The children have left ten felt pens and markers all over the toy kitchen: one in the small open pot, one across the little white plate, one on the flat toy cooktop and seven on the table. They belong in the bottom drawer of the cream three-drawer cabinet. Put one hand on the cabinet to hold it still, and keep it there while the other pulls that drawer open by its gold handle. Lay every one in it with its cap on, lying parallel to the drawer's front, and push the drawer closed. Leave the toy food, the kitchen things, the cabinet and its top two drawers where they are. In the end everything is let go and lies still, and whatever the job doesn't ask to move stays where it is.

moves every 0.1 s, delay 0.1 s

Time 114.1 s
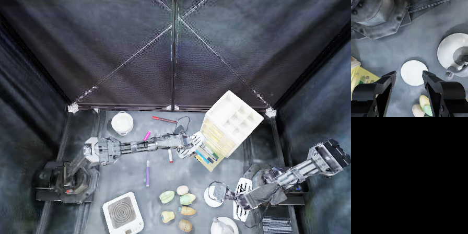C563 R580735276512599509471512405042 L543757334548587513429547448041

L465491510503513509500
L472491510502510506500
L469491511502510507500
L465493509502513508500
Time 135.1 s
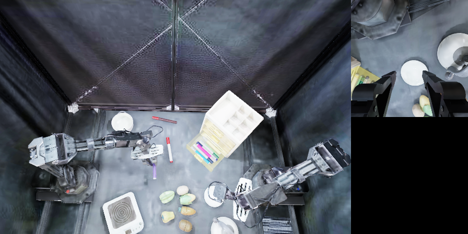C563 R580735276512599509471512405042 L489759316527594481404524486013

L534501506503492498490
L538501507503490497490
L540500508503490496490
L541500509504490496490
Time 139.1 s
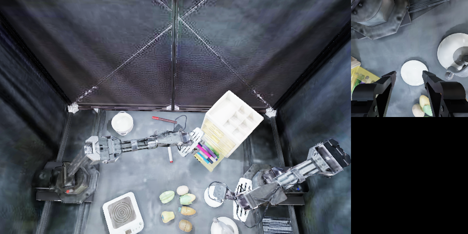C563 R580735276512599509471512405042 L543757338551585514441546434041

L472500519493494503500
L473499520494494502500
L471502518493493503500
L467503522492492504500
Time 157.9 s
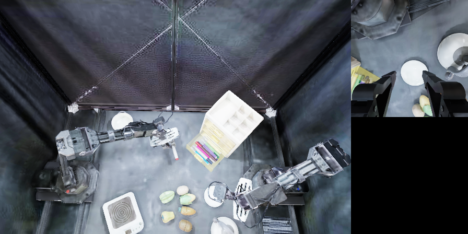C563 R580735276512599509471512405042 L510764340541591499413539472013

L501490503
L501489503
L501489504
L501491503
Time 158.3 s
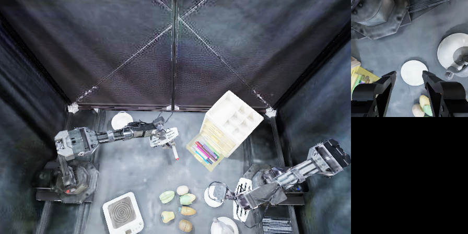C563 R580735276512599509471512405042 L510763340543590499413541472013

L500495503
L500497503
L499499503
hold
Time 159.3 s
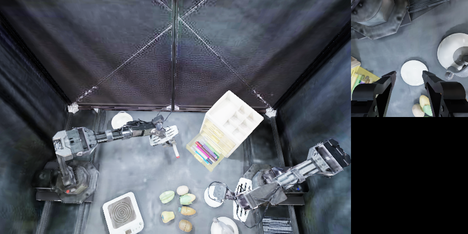C563 R580735276512599509471512405042 L513760342544590504417543465013

L535499485502493500490
L539498488502490499490
L543497489503488499490
L531500488502494500490
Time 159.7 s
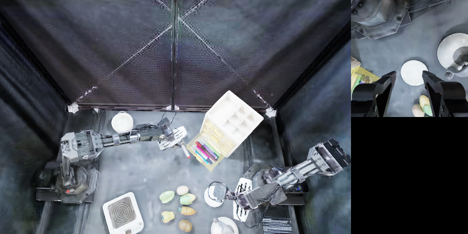C563 R580735276512599509471512405042 L525757339545589511423545454013

L531500488502494499490
L536499489502491498490
L542497489503488498490
L532498487502493499490
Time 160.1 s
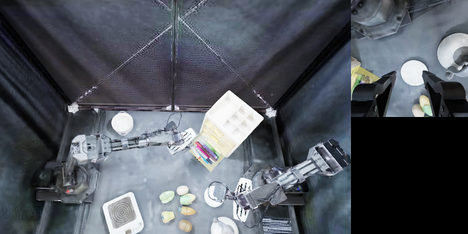C563 R580735276512599509471512405042 L535756338545588517429547447013

L532504490502494499490
L536510496502492498490
L538512499502491497490
L532520501502496498490
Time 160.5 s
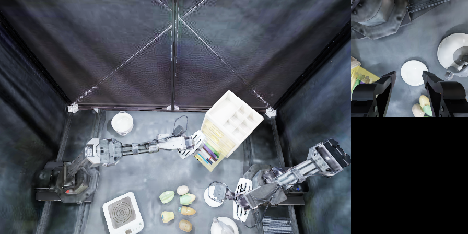C563 R580735276512599509471512405042 L546757337545586523436549440013

L527529505
L517523506
L513520506
L512518509
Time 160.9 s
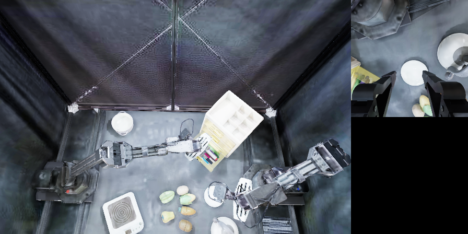C563 R580735276512599509471512405042 L554764338545586525438550440013

L510516510
L508512508
L506506505
L504503501
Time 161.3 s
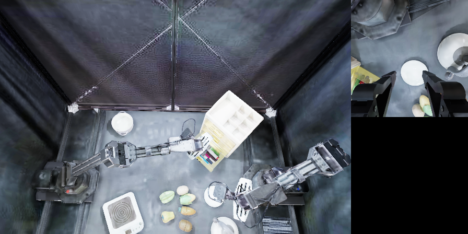C563 R580735276512599509471512405042 L556769340545586525438550440013

L503501500
L503501500
L503501500500500500514
L502501500500500500513
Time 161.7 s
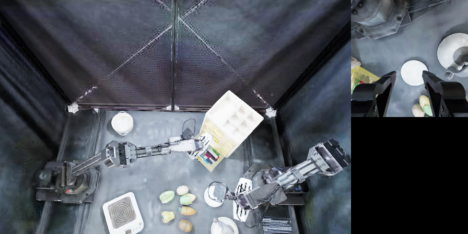C563 R580735276512599509471512405042 L557769341545586525438550440014

L502500500501500500510
hold
hold
hold
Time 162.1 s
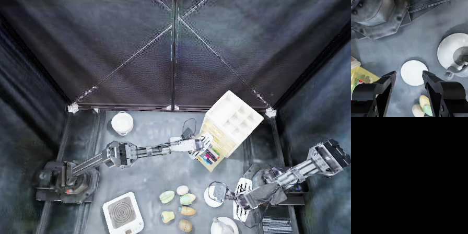C563 R580735276512599509471512405042 L557769341545586525438551440024

L494489493
L488477487
L478461478
L472449468502500499500
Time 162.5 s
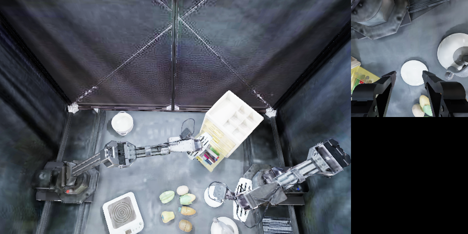C563 R580735276512599509471512405042 L554768340543586526438549439024

L469460464504499499477
L468479464505499500477
L468494467506499501489
L478497480504499501500
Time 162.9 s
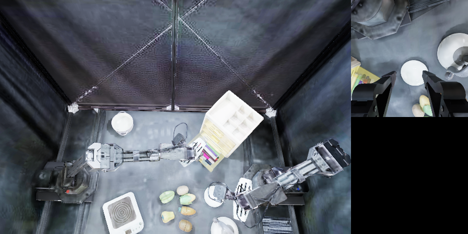C563 R580735276512599509471512405042 L544758329543585530439552439000

L484503485504500500500
L485511488504499500500
L486513490504499500500
L489508489503500500500
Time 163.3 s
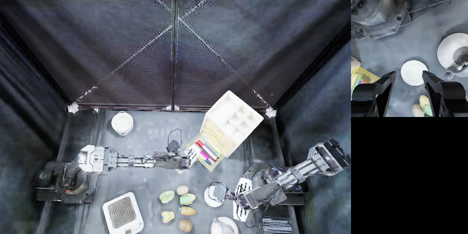C563 R580735276512599509471512405042 L538761324541584535441554440000

L494507492503500500500
L497507498
L498509500
L498511499502500502500
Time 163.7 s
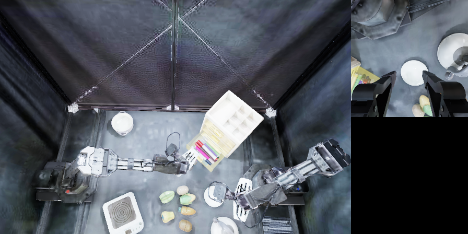C563 R580735276512599509471512405042 L538763322542583537442556441000

L497515499502500502500
L497513499
L498512498
L497514498501500502500
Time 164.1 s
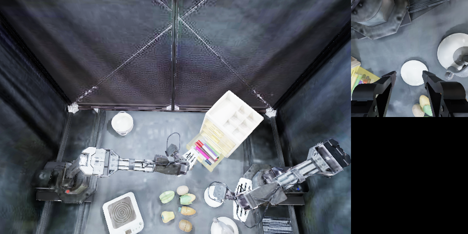C563 R580735276512599509471512405042 L538765323542582539442557442000

L497512499
L497509497
L497507497
L497506497
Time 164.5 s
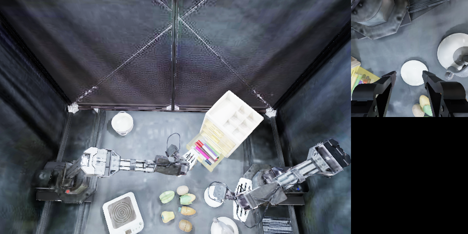C563 R580735276512599509471512405042 L538767324541582540442557442000

L497505498
L497505498
L498503500
hold
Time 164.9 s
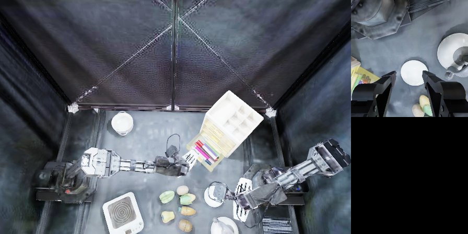C563 R580735276512599509471512405042 L538768323540582540442557442000

hold
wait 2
L503500502
L505500505
L508499506
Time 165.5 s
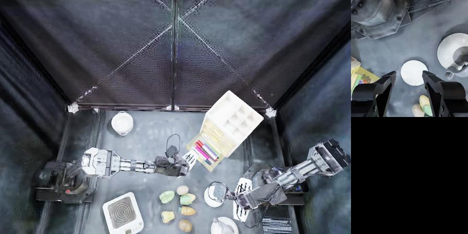C563 R580735276512599509471512405042 L537770323540583540441556442000

L510496508
L516494516502500497500
L520495523504499496500
L526494530506499494500
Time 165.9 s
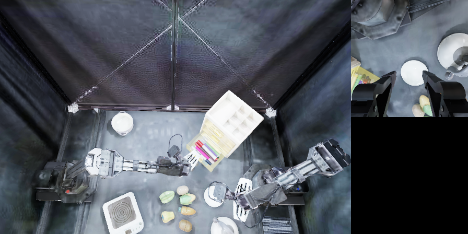C563 R580735276512599509471512405042 L541771325541582540440557444000

L529494533507499492500
L531492535507499490500
L531491535507499490500
L529491534507499491500
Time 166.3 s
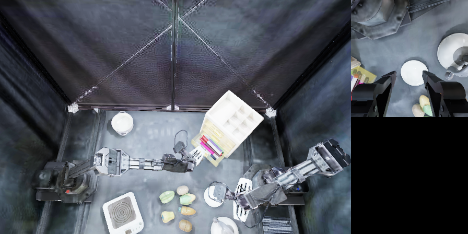C563 R580735276512599509471512405042 L551771333547575546445566449000

L525490531506498492500
L521490527505499493500
L518489524503499495500
L515489521502499497500
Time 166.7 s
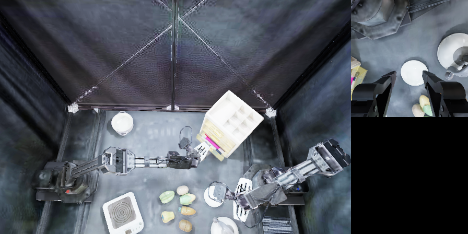C563 R580735276512599509471512405042 L557771339551570550449571452000

L513489518
L510489516
L509489515500498497500
L508489514500498497500
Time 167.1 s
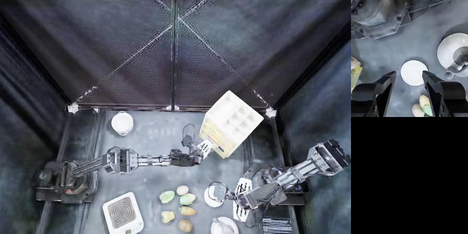C563 R580735276512599509471512405042 L560772343551569551449572453000

L508489514
L508488515
L507488514
L505489512
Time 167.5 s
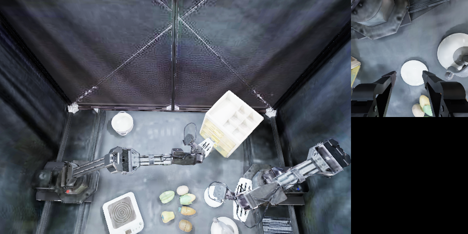C563 R580735276512599509471512405042 L562772344551569551450572452000

L504488510
L502489510
L502488510
L502488510
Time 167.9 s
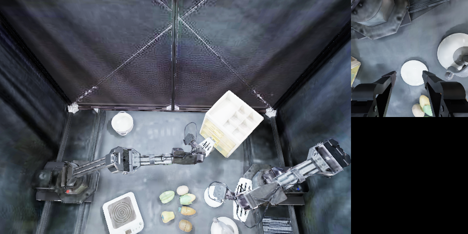C563 R580735276512599509471512405042 L563772345551569551450572452000

L502489508
L502491505
L501493503
L501494503
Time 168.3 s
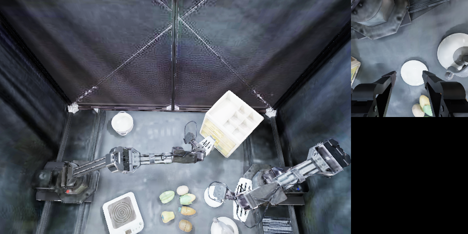C563 R580735276512599509471512405042 L563770346552569551451573452000

L501495503
L500495503
L500496503
L500496503
L500496502
L500496502
L500496502
L500498502
L500498502
L500498501
L500498501
L500498501
hold
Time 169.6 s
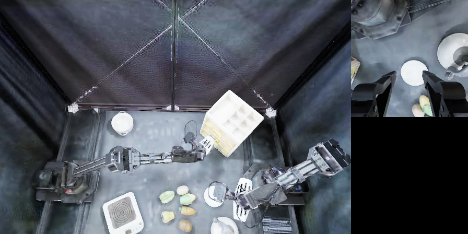C563 R580735276512599509471512405042 L563769347552568552451573452000

hold
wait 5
L490495489
L480490480
L469482472500501501540
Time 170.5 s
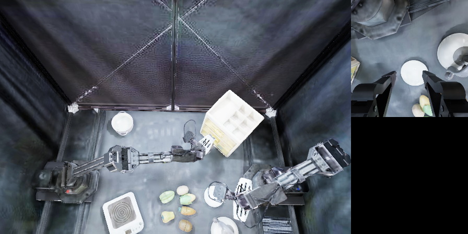C563 R580735276512599509471512405042 L560765347552567553454574451000

L465480463500502503540
L466479460500503503532
L469479462500504503512
L473484470500503503500
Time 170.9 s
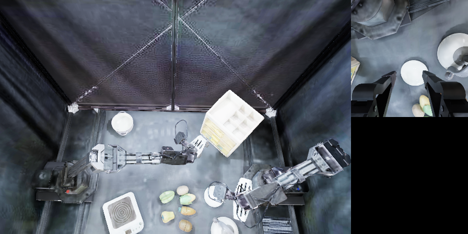C563 R580735276512599509471512405042 L549753340553566553454575452042

L476489475500502503500
L485501480500501504500
L492510483500501504500
L496517485499502504500
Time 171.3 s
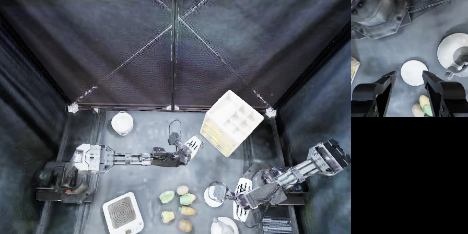C563 R580735276512599509471512405042 L544746337553566553454575452042

L498518486499502504500
L498516486499502503500
L498516487500502504500
L499514489500501503500
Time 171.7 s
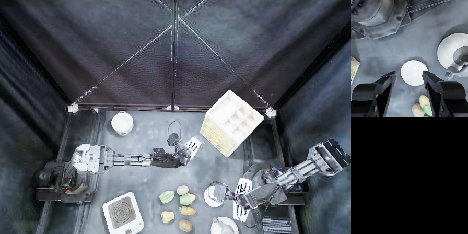C563 R580735276512599509471512405042 L543747336553567552454575452042

L500512492
L499511497
L499510500
L499506501
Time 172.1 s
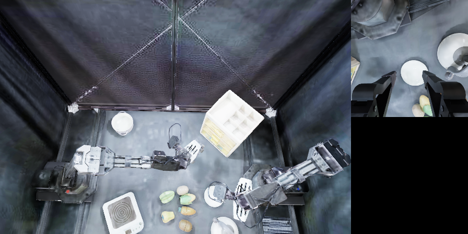C563 R580735276512599509471512405042 L543749333553567552452574453042

L499504501
hold
hold
hold
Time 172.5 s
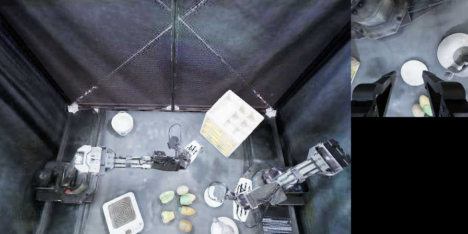C563 R580735276512599509471512405042 L543750333552568552452574453042

hold
hold
hold
hold
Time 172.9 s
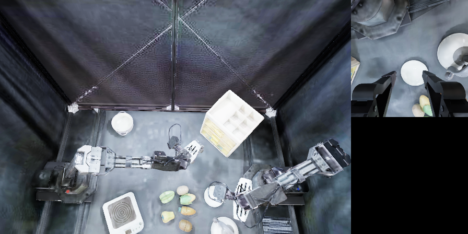C563 R580735276512599509471512405042 L543750333552568552452574453042

hold
hold
hold
hold
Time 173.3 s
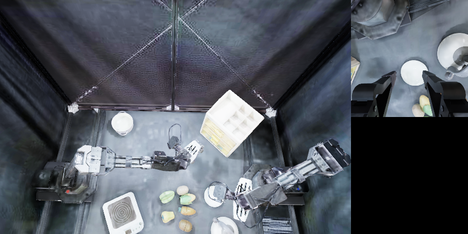C563 R580735276512599509471512405042 L543750333552568552452574453042

hold
hold
hold
hold
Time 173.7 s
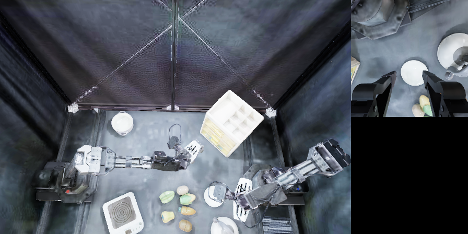C563 R580735276512599509471512405042 L543750333552568552452574453042

done
